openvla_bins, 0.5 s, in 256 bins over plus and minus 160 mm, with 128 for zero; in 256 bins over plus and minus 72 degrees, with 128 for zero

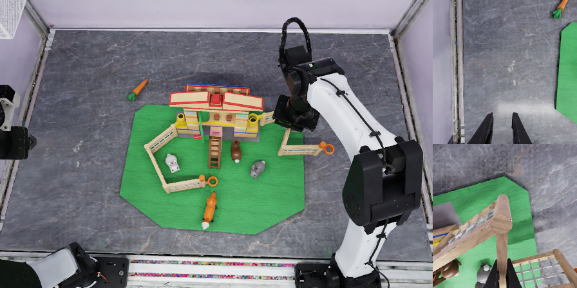R 190 -45 851, 1 34 94, 94 31 -13, 8. L -423 -5 730, 4 -4 100, 100 1 -4, 21. Camera 863, -2 -38 -93

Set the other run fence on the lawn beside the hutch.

128 128 129 128 128 128 0 128 128 128 128 128 128 62
